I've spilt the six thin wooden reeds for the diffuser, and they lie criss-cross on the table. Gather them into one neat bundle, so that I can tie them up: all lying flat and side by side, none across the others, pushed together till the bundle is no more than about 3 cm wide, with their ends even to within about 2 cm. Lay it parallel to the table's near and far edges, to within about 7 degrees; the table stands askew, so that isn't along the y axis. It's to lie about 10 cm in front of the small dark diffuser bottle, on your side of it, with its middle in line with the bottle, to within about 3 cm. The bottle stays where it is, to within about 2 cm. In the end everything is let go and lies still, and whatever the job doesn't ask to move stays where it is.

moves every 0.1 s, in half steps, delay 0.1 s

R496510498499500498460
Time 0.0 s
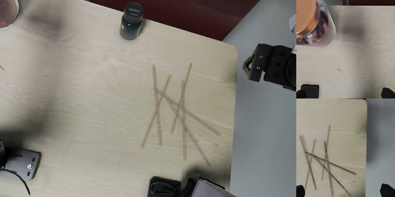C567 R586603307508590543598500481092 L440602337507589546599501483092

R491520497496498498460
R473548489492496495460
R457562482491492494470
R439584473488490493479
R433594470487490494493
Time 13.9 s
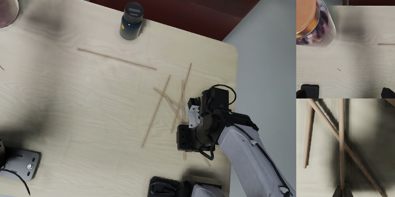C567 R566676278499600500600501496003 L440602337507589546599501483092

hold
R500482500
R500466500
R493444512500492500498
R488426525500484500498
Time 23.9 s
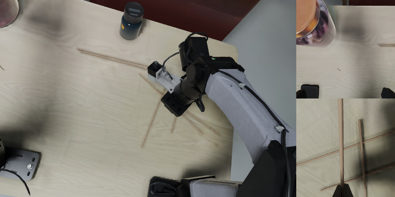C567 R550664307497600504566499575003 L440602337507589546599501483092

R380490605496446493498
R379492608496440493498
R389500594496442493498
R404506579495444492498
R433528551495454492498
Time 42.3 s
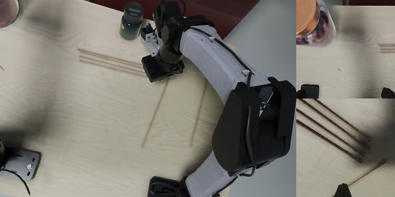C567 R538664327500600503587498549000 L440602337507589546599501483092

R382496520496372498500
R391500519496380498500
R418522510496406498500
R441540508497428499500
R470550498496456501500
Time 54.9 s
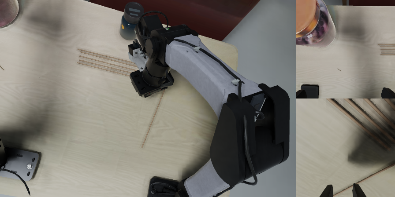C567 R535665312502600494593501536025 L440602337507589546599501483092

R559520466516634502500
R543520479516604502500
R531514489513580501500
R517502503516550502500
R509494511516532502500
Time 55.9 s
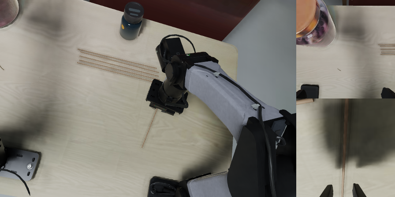C567 R545670303500600496594499465025 L440602337507589546599501483092

R506496506507506500500
R503500505
hold
hold
hold
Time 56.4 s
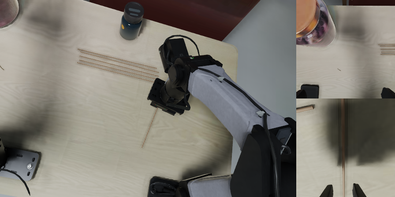C567 R545669304499600500592501462025 L440602337507589546599501483092

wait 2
R499514503
R500530507503498501500
R499542506
R499550503
R499544503497498499500
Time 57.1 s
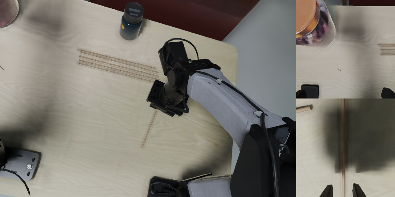C567 R545672304499600502592502462025 L440602337507589546599501483092

R502542499493498497500
R502532499493498497500
R501524497494498499500
R502518496494498499500
R502518496494498499500
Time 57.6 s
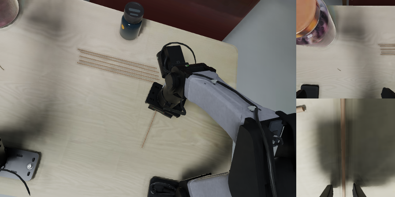C567 R545676304498600502592502461025 L440602337507589546599501483092

R501516494493498497500
R501516494493498497500
R501514494493498497500
R502512496
R502510496496498498474
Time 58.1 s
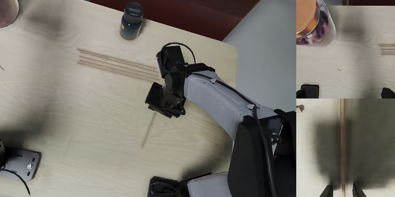C567 R545676304499600502592502461025 L440602337507589546599501483092

R502510496496498498474
R498510497496498501490
R498510497
R498510497
R498510497
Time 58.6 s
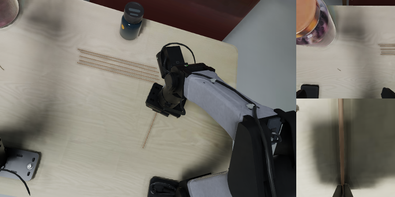C567 R546676304500600501592500461003 L440602337507589546599501483092

R498494497
R498476497
R491454504498488501498
R484434508497478499498
R465424523498450501498
R449424528498424501498
R433440532496394498498
R424458533495374496498
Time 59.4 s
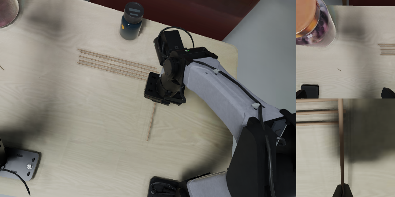C567 R541667310500600504598501482003 L440602337507589546599501483092

R422476534494362494498
R423482539494358494498
R420484542497354495498
R420484545498352497498
R425490539498362497498
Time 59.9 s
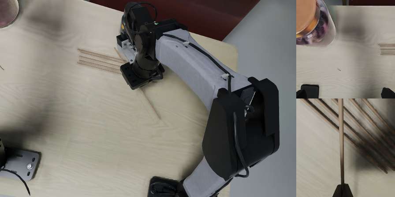C567 R525665322500600502581499559003 L440602337507589546599501483092

R431496538498372497498
R449518524499398498498
R461534513499422498498
R476542504500450500498
R481544503501470502498
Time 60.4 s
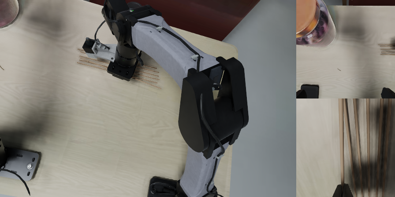C567 R516669329501600501530499595003 L440602337507589546599501483092

R487538502499482503498
R490532499498488501498
R489520502499490503498
R490510499499492503498
R492502498499494503498
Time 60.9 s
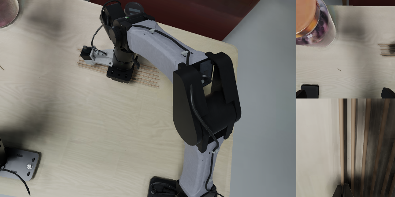C567 R515676330501600501522499597003 L440602337507589546599501483092

R492502495498494501498
R492502495
R492502495
R492500495
R492498495
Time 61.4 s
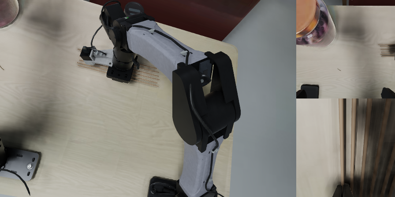C567 R515676330501600501521499598003 L440602337507589546599501483092

R493498497
R495498496
R496498498
hold
hold
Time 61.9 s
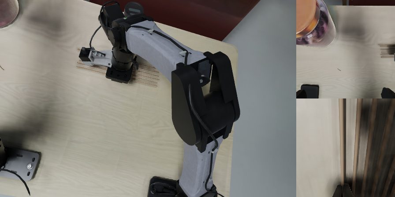C567 R514676330500600501520499598003 L440602337507589546599501483092

hold
hold
R500498500500502500514
R500498500500500500507
hold
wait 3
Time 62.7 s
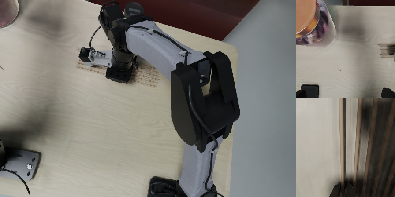C567 R514676330500600501519499598008 L440602337507589546599501483092

hold
R500482500
R500464500
R502444506
R504432509
R510450522500500500540
R517476534500500500540
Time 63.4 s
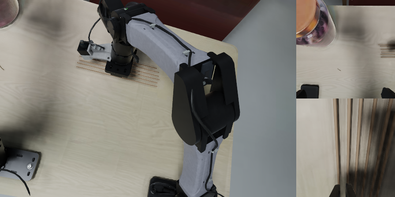C567 R513669332500600501519499598017 L440602337507589546599501483092

R520500530497500499540
R524520522496502498540
R521520510495502496533
R515510505496500498515
R510502505
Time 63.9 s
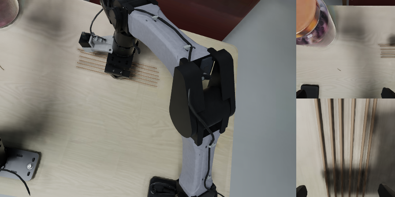C567 R514669336500600501519499598088 L440602337507589546599501483092

R510500505
R510500505
R511502502
R509502503
R507502503
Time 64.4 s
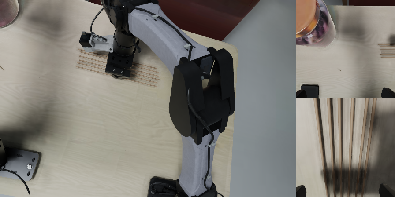C567 R514669337500600501519499598089 L440602337507589546599501483092

R503502501
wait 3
R501514504503500501500
R498528508506502501500
R498540508
R501552504
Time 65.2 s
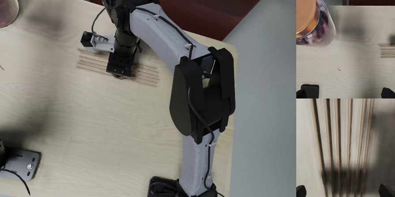C567 R515670337500600501519499598089 L440602337507589546599501483092

R501550502502500499500
R501540502
R499526506
R501518504
R501514504
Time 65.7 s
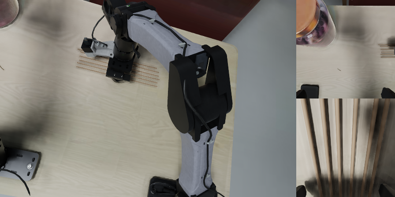C567 R515676336500600500519500598089 L440602337507589546599501483092

R502514503
R501512502
R501512502
R501510502
R501508502
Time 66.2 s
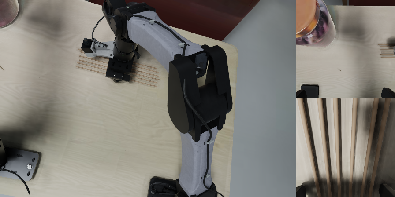C567 R515676337500600500519500598089 L440602337507589546599501483092

R502508503502500499490
R503508508502502499490
R503506512500500500482
R505506516500500500488
R504506521500500500481
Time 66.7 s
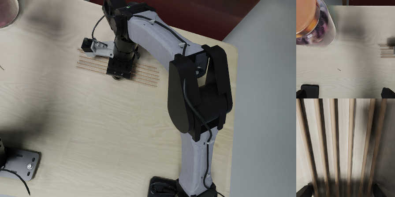C567 R515676337500600501519499598072 L440602337507589546599501483092

R505506523499502498487
R505506523499502498482
R506506520499500498488
R506506517499500498484
R505506516499500498490
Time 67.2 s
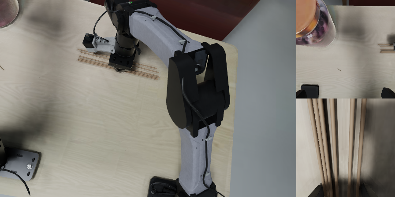C567 R515676341499600502519499598044 L440602337507589546599501483092

R504506514499500498488
R504506514498500497493
R505506511498500497492
R505506508498500497495
R506506506498500497495
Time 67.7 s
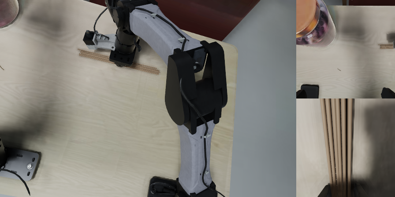C567 R516676343499600502519498598028 L440602337507589546599501483092

R506506506
R506506506
R507506503
R507506503
R507506503
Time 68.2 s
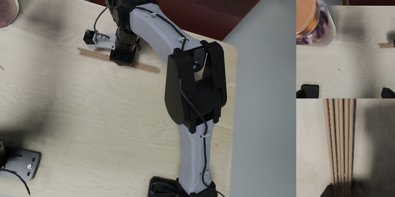C567 R516676344499600502519498598024 L440602337507589546599501483092

R506506501
R506506501
R504506499
R504506499
R504506499
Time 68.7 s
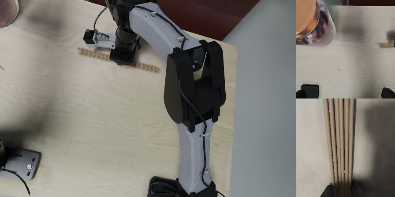C567 R516676344499600501519499598024 L440602337507589546599501483092

R504506499
R504506499
R503506498
R504506499
R503506498
R503506498
R503506498
R503506498499502498515
R504506499499502498515
R503506501500500500509
R503506501
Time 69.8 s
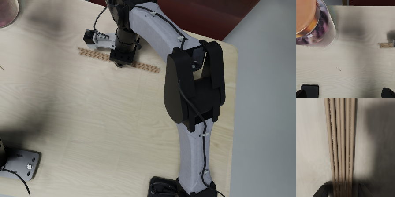C567 R516676344499600501519499598038 L440602337507589546599501483092

R503506501
R503506501
R503490501
R503474501
R500442500
R499412498502500499500
R485370491507500500500
R472342483512500500500
R460332469518500498500
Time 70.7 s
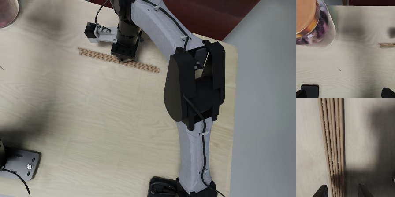C567 R517670346501600501519499598038 L440602337507589546599501483092

R449322459523500499500
R445326452526502500500
R449330455530504502500
R465354465527506504500
R479378468522506505500
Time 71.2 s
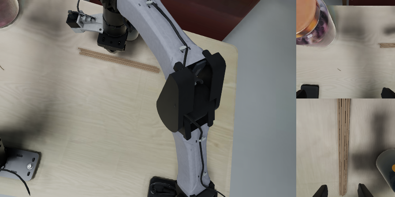C567 R507651342505599510516489598038 L440602337507589546599501483092

R492402477518506505500
R494416480516506506500
R494418483515504509500
R490418485515504509500
R489418483517502511500
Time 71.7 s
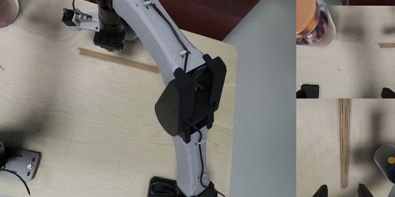C567 R507648341508599512517487598038 L440602337507589546599501483092

R487418484517502511500
R488424486514502510500
R493440490511502510500
R499460496509502506500
R503484498
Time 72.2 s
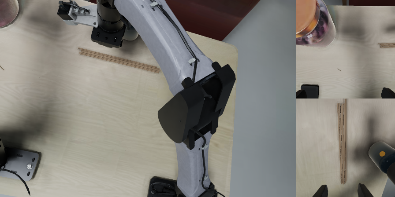C567 R505638340504598518519482596038 L440602337507589546599501483092

hold
R500512500
R500514500
R500512500
R499510503
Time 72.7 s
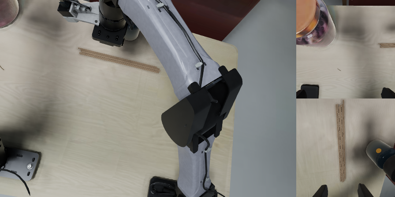C567 R505636339503598519519480596038 L440602337507589546599501483092

R499508503
R498504504
R498504504
R498502504
R499502503
